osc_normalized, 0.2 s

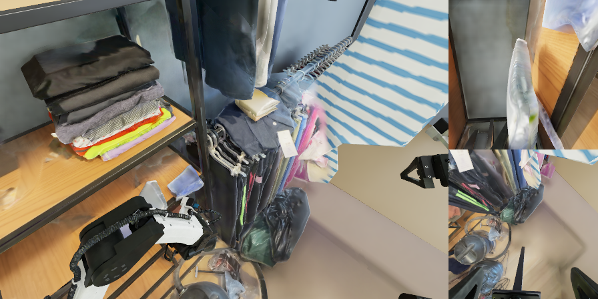R 269 -438 314, 46 3 -89, 3 -100 -2, 94. L 301 272 62, 70 69 -18, -2 -23 -97, 22. Camera -4 51 727, 66 -1 -75, -2 -100 0

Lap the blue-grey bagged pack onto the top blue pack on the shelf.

[0.000, 0.000, 0.000, 0.000, 0.000, 0.000, -1.00, 0.065, -0.083, 0.014, -0.072, -0.064, -0.049, 1.00]
